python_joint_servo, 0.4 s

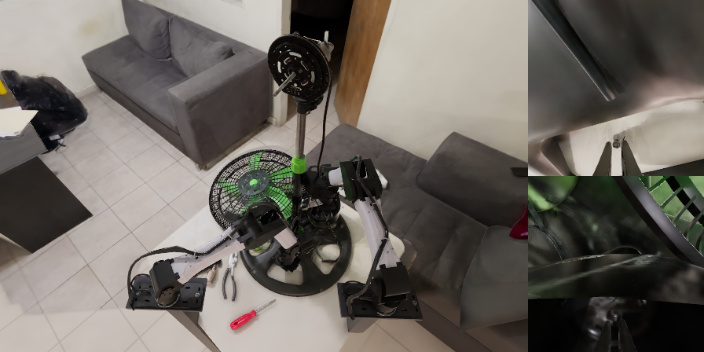R joints 11 164 106 -27 -6 -95, 464 -202 94, 7 13 -99, 96 27 10, 5. L joints -59 174 104 -22 0 -24, 217 -44 19, -1 3 -100, -58 -82 -2, 7. Camera -247 -6 1200, 63 5 -78, 4 -100 -3
right.servo_j([0.188, 2.868, 1.852, -0.469, -0.104, -1.658])
right.gripper.move(0.005)
left.servo_j([-1.025, 3.029, 1.810, -0.392, 0.000, -0.412])
left.gripper.move(0.007)

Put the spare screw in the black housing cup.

right.servo_j([0.187, 2.867, 1.841, -0.469, -0.103, -1.657])
right.gripper.move(0.002)
left.servo_j([-1.025, 3.027, 1.810, -0.381, 0.005, -0.411])
left.gripper.move(0.004)
